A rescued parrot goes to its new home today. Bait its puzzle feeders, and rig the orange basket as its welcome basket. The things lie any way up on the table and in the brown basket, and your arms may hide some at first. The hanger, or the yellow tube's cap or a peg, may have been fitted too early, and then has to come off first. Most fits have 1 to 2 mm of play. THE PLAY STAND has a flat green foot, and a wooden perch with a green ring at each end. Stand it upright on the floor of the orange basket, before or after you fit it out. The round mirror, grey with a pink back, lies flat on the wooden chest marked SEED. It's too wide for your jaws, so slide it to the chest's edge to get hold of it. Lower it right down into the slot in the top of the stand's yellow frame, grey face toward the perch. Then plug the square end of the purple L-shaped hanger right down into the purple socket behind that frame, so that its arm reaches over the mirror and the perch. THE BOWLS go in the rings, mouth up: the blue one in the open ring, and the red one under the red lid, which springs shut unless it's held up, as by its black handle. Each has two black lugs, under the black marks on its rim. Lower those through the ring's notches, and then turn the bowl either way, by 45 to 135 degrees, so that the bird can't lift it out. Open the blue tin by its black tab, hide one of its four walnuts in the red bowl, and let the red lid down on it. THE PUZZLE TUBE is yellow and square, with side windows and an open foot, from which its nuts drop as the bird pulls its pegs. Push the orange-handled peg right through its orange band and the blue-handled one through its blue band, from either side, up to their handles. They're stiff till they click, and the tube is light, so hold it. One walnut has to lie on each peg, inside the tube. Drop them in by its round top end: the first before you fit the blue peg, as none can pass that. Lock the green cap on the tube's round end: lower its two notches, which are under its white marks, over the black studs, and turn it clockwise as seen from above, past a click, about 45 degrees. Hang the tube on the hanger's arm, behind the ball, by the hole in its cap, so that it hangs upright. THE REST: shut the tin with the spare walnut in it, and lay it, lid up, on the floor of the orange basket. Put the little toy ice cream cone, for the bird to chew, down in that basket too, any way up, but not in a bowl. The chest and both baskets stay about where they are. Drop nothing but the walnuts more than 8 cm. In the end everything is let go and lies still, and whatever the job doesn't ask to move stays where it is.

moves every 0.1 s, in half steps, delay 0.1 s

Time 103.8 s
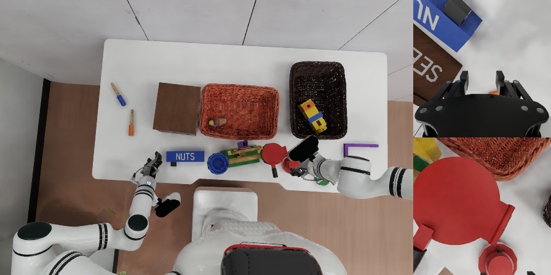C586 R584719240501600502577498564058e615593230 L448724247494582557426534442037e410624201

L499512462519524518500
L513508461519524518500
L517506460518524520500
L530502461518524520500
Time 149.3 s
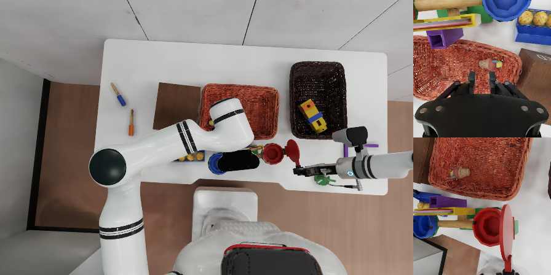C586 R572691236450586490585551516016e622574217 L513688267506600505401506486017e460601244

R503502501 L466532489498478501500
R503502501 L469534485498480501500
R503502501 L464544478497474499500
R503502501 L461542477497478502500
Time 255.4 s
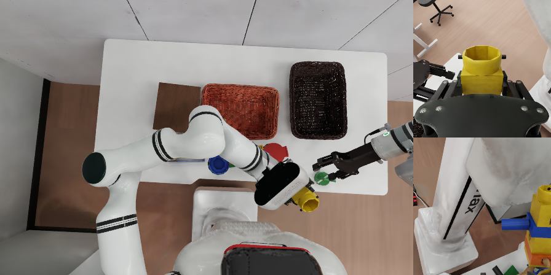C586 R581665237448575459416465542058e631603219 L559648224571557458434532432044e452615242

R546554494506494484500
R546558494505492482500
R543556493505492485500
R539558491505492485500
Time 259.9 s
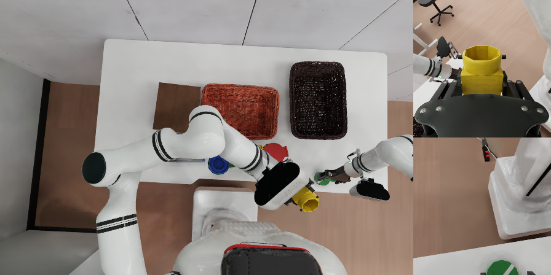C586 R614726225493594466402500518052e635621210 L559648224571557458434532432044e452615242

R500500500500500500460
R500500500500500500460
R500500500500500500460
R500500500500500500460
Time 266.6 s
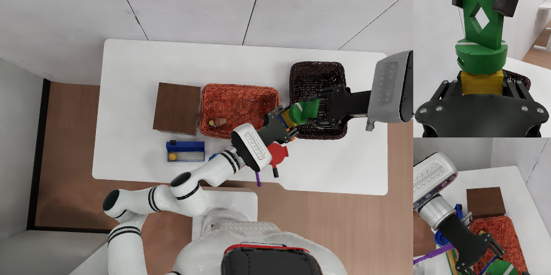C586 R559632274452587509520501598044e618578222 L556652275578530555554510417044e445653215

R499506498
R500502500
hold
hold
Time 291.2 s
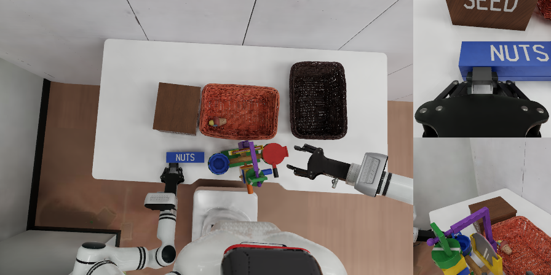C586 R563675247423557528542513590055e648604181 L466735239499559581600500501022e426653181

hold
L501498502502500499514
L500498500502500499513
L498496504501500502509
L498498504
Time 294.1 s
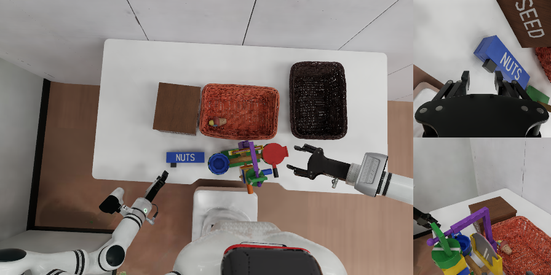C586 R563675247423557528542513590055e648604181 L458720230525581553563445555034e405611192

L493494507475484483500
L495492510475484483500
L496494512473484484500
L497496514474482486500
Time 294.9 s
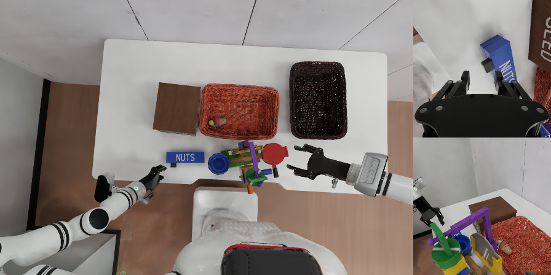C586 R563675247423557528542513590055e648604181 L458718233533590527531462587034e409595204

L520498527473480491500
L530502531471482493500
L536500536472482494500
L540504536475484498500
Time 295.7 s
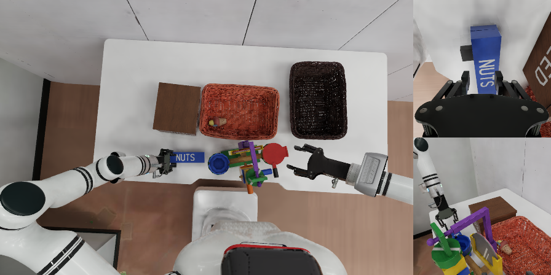C586 R563675247423557528542513590055e648604181 L468720244535594505504494600034e425592227

L513512506493496500500
L516510506
L512510504496498501500
L510510505494496502500
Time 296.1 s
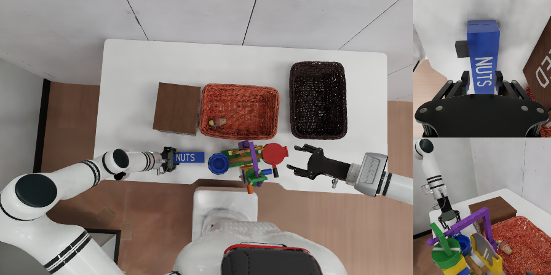C586 R563675247423557528542513590055e648604181 L470722245535594502501497600034e429593230

L513510506
L512510504496498501500
L506506501
L504502499
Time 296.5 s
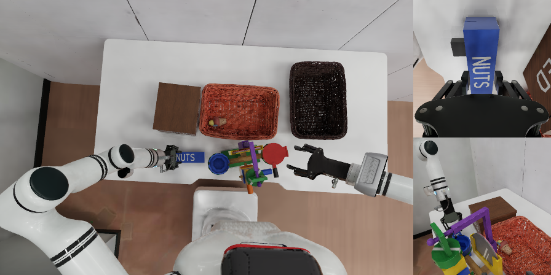C586 R563675247423557528542513590055e648604181 L472723247534594500499500600034e432595232

hold
hold
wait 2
L508522497500500500524
L515540497500500500524
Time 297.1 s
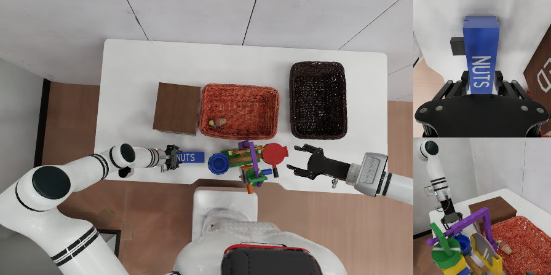C586 R563675247423557528542513590055e648604181 L473724247534594500499500600038e432596233

L516544495499500498515
L514536496
L509530496
L511524498
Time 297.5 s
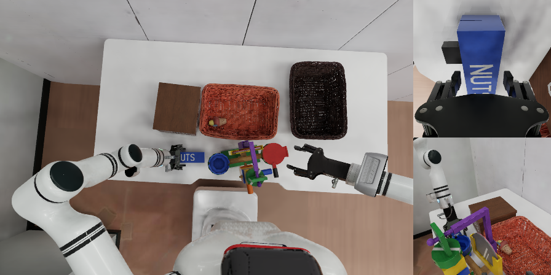C586 R563675247423557528542513590055e648604181 L475731246534594500499501600057e434602235

L506516498
L504514499
L504514499
L506516498
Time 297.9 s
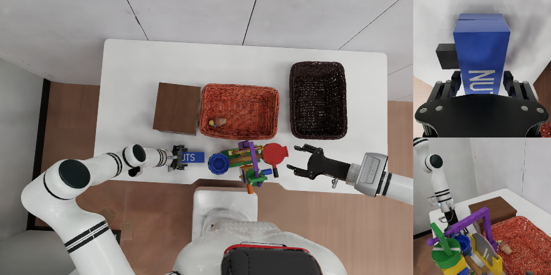C586 R563675247423557528542513590055e648604181 L477734246534594500499501600057e435605235

L506516498
L504514499
L502508499
hold
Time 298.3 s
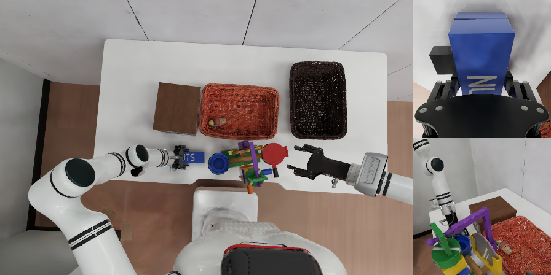C586 R563675247423557528542513590055e648604181 L478737246534594500499501600057e436608236

hold
hold
L499502498500500500460
L499502498500500500460
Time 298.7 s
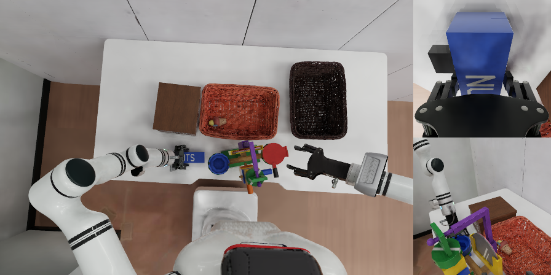C586 R563675247423557528542513590055e648604181 L478737247535594500499501600051e436609236

L501502497500502500460
L499502498500500500460
L499502498500500500460
L499502498500500500460
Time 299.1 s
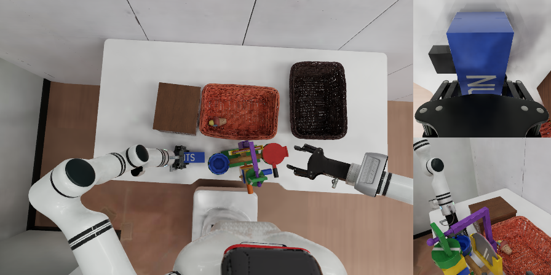C586 R563675247423557528542513590055e648604181 L478737246535594500499501600043e435609236

L499492498
L499482498
L497458502
L498438511
L494422520504504502490
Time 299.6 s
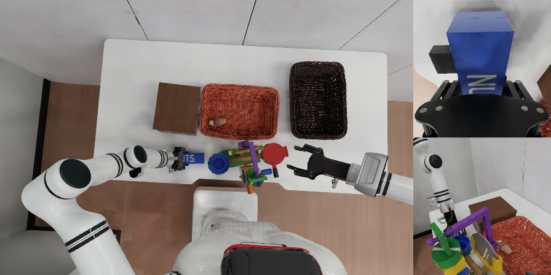C586 R563675247423557528542513590055e648604181 L478732245535594499499501600042e435603235

L491414527507508503490
L495406544513512501490
L500404550516514502490
L515412559522512500490
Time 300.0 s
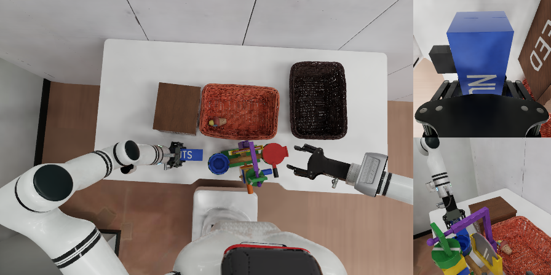C586 R563675247423557528542513590055e648604181 L476716250533594501505497600042e436588234

L532418563525512498490
L545440559524510496490
L553458556523506495490
L550472544517504494490
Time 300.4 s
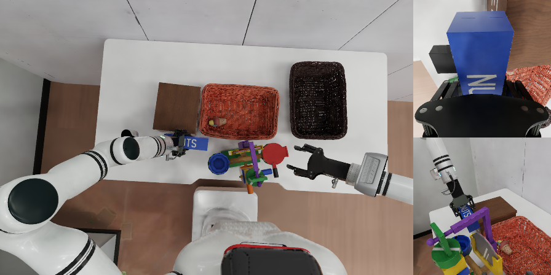C586 R563675247423557528542513590055e648604181 L483703262535593513512481597042e438578231

L554482539516502495490
L560488540517502494490
L563490538516502495490
L558498538512500497490
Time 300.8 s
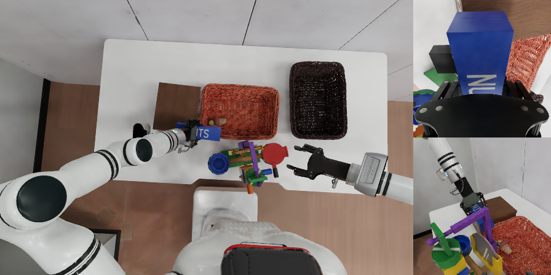C586 R563675247423557528542513590055e648604181 L493699270539589524512470594042e442579233

L564502539512500497490
L561502539512500497490
L561506539511498498490
L562508543509496499490
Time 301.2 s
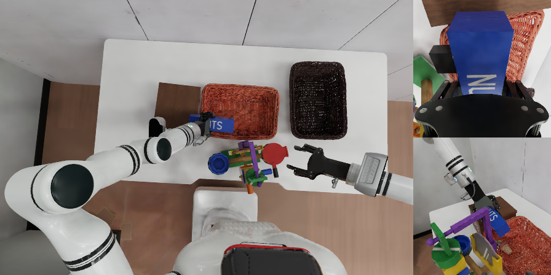C586 R563675247423557528542513590055e648604181 L505700278540586531510462592042e450582237

L560508540507498500490
L553510537506498501490
L546512534506496501490
L540510529
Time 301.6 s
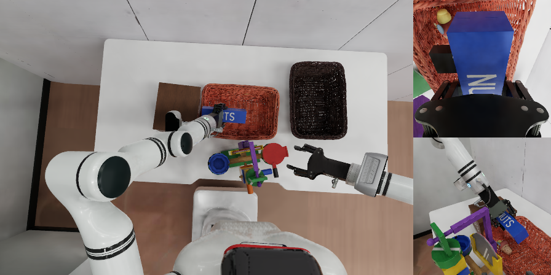C586 R563675247423557528542513590055e648604181 L515703285539585536507458591042e461585241

L531508522503500501490
L520502516
L515506512501498502490
L510510512
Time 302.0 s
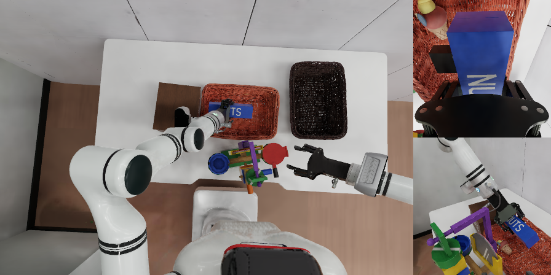C586 R563675247423557528542513590055e648604181 L520705289538585537506457590042e467587242

L512510511
L509508511
L508510509
L507510510
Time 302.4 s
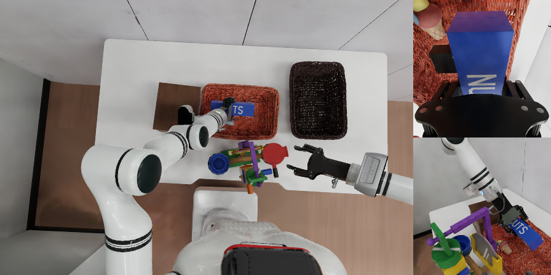C586 R563675247423557528542513590055e648604181 L522707291538585538506457590042e470590243

L505510508
L503504505
hold
hold
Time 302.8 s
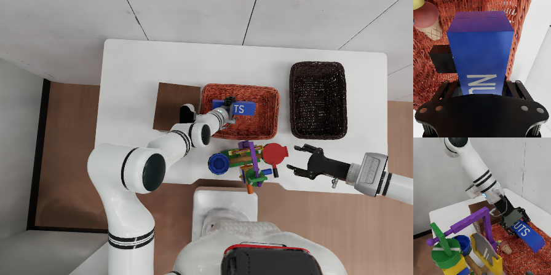C586 R563675247423557528542513590055e648604181 L522708292538585538506457590042e471591243

hold
L502510506498500501490
L501520509
L502538513493500500490
L500552512488502500490
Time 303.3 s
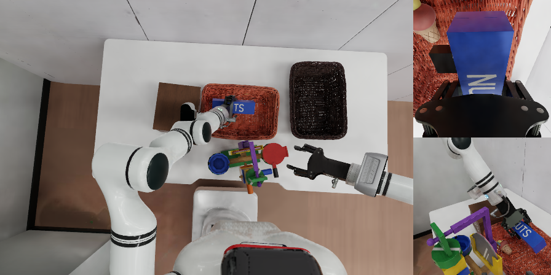C586 R563675247423557528542513590055e648604181 L523711294537585537506458591042e472594243

L500556514489502502490
L500554512489502502490
L502536506493502500490
L502530503
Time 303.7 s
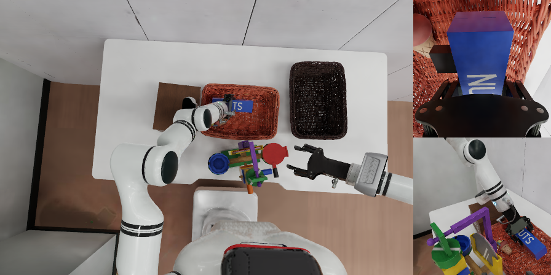C586 R563675247423557528542513590055e648604181 L523721297537588530508465593042e475605244

L502530503
L502526503497500499490
L500522500
L499518503
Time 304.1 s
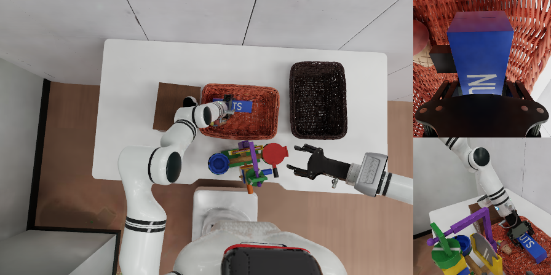C586 R563675247423557528542513590055e648604181 L523725298537588529508466594042e475611244

L500518500
L500514500
L498514501
L499516503
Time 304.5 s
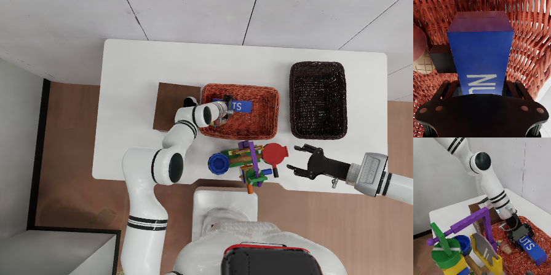C586 R563675247423557528542513590055e648604181 L523728298537588529508466594042e476615243

L500514500
L501508497
hold
hold
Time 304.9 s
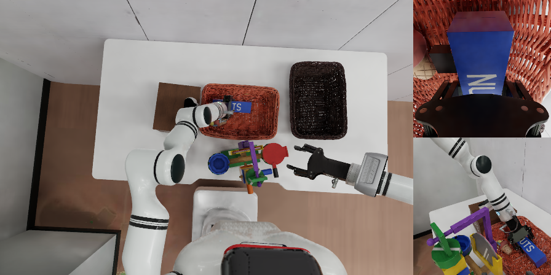C586 R563675247423557528542513590055e648604181 L523731298537588528508466594042e476617242

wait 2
L498500501500500500514
L498500501500500500510
L500500500500500500508
hold
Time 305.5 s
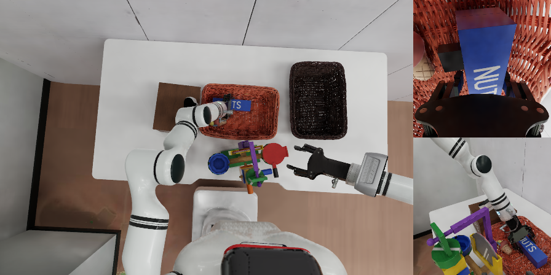C586 R563675247423557528542513590055e648604181 L523731299537588529508466594051e476617242

hold
hold
hold
hold
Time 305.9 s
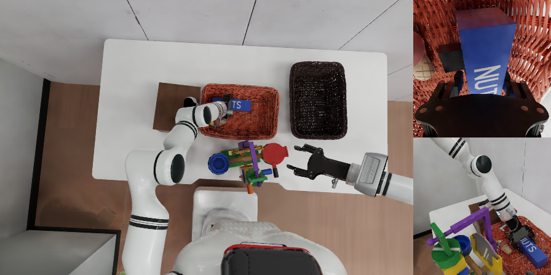C586 R563675247423557528542513590055e648604181 L523731299537588529508466594051e476617242

hold
hold
hold
hold
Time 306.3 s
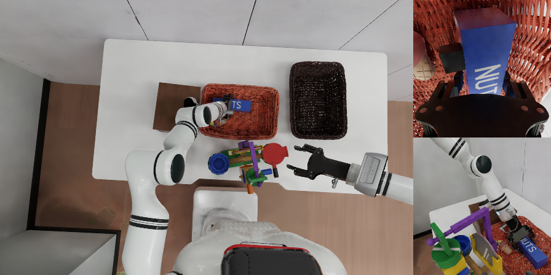C586 R563675247423557528542513590055e648604181 L523731299537588529508466594051e476617242

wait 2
R495504503501494497475 L496490498
R491508504500490493475 L491482494
R483512506502484489483 L486460493
R478512507504480488500 L479444490
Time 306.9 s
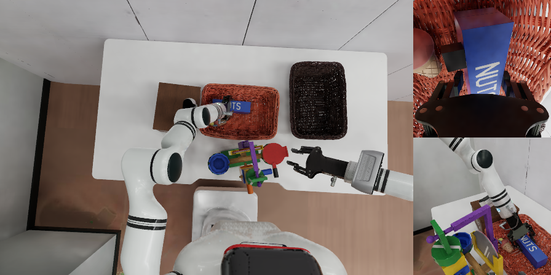C586 R562676248423559525540512591033e647603184 L522730297537589528508467594051e475615243

R478512510505478485500 L481434482499498496500
R478512510505478485500 L483430478498498494500
R484508508503484491500 L487450484
R483508506502486492500 L489450483496496493500
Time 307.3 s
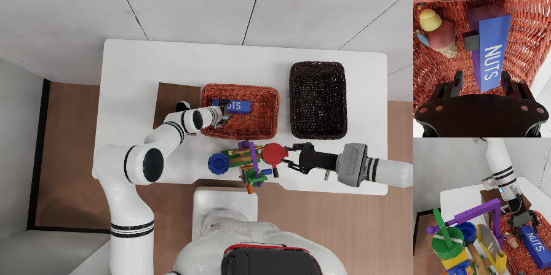C586 R559679249427566516528507596031e645602194 L519719291539588526507469595051e468602244

R484512505502484489500 L491446468493494490500
R484508508503482491500 L489448469493494490500
R486510507502482489500 L486448468493494490500
R483512506502482489500 L485446462492492488500
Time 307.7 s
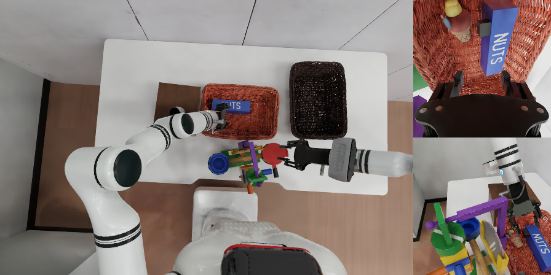C586 R556681251431572509517504598031e642602202 L517709284544587523503473596051e460592243

R483508506503484491500 L483452463491492489500
R486510507502484489500 L480454463491492489500
R486512507501482487500 L480450455490492488500
R486508507501484490500 L480458458491490489500
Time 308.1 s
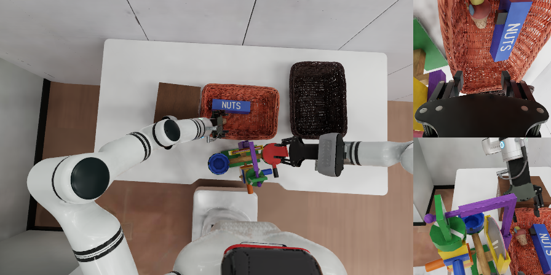C586 R554683252435576504508502600031e638602209 L515700276549585520497479598051e452585240

R486508507501484490500 L482460457489490490500
R488512508502482489500 L485460448487490487500
R486510507503484491500 L488464453490490488500
R487512506502486492500 L490476456491490489500
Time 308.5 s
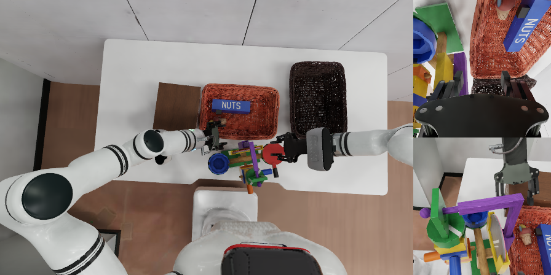C586 R552685254441581498497501600031e633602217 L512692266555582515491488599051e443579234

R489512505502488492500 L497480459492492491500
R489510505500490493500 L499486462493494493500
R491508501501492494500 L499488472494494494500
R494506502501494497500 L497494485495496496500
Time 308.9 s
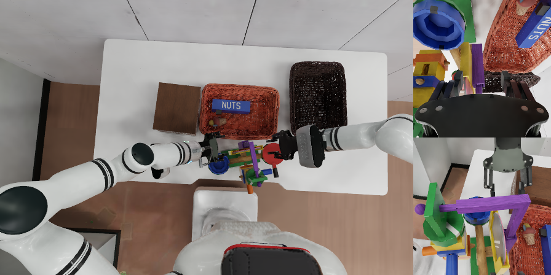C586 R549688255447584494488500599031e628602222 L512687256560579513485496599051e436578229

R494508499501494497500 L502500489498496497500
R494510502 L507502488
R493510500499496496500 L506504487496496498500
R496510501499496496500 L508504490
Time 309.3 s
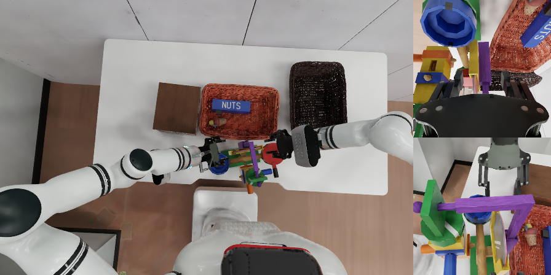C586 R548689256448585493485500599031e625603224 L513687253561578512483498598051e433579228

R493508500501494497500 L507504488498498497500
R496510501 L508504487
R494508499501496497500 L505506490496498498500
R497504499 L505502492
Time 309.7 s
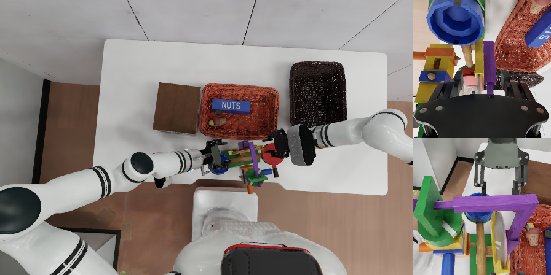C586 R547691256450586492482500598031e623603226 L514688250562577512482500598051e432581228

hold
hold
hold
hold
R492518498 L510514505500498500479
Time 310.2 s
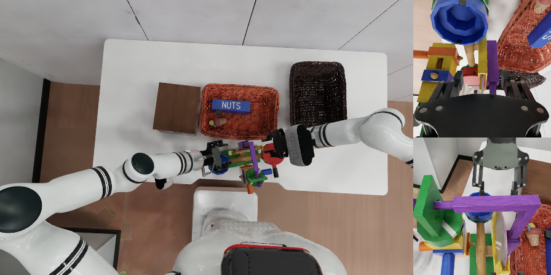C586 R547691256451587491482499598031e623604226 L515688250563577511482501598051e432582229

R485530495 L519526507502498499479
R484528494 L518526502500500500487
R486522497 L514522500
R487518499 L514518503
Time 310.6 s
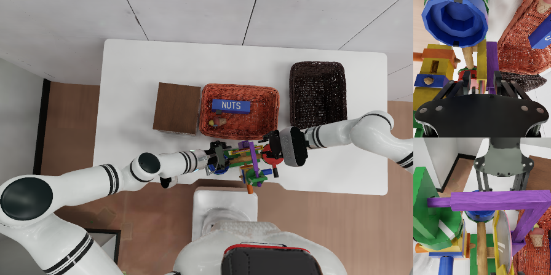C586 R545696255451587491481500598031e621606227 L518692250563577512481501598031e433586231

R489516498 L514516503
R492512498 L508510502
R494510499 L508510502
R493512500 L509510503
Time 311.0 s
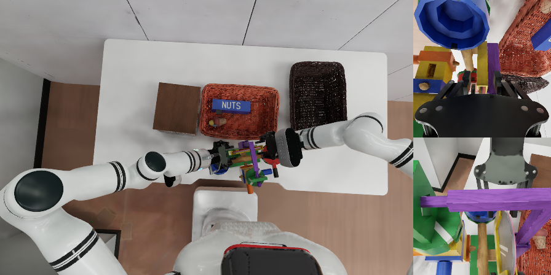C586 R543699255451587491481500598031e620608228 L520694251563577512481501598031e435588233

R493514500 L508512502
R492514498 L508512502
R494508499 L506508501
L503504501
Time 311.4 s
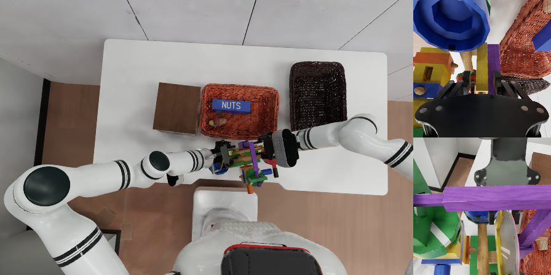C586 R542701255451587491481500598031e619609229 L521696251563577512481501598031e436590235

hold
hold
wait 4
R500500500498500501470 L500500500500500500469
R500500500498500501470 L500500500500500500469
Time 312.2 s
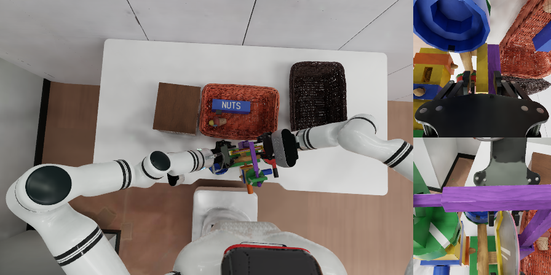C586 R542701255451587491481500598025e619610229 L522697251563577512481501598025e436591235

R500498500500500500481 L500500500500500500482
R500498500500500500487 L500500500500500500487
R500498500500500500487 L500500500500500500487
R500498500500500500487 L500500500500500500487
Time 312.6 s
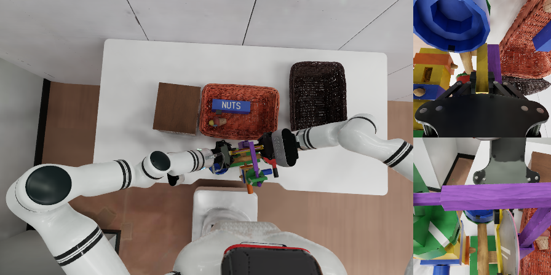C586 R542701255451587491482500598014e619610229 L522697251563577512481500598014e436591235

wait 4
R500492500 L500492500
R500486500 L500486500
R498470501 L498470501
R498458501 L499458503
R499448503 L499448503
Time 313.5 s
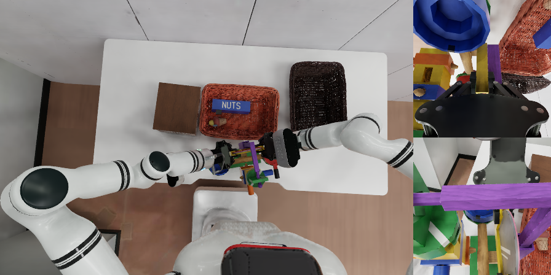C586 R542699254451587490482501598014e619608229 L522694251563577511481501598014e437588234

R499442503 L499442503
R499436506 L499436506
R500434507 L500432507
R502434513 L502434513
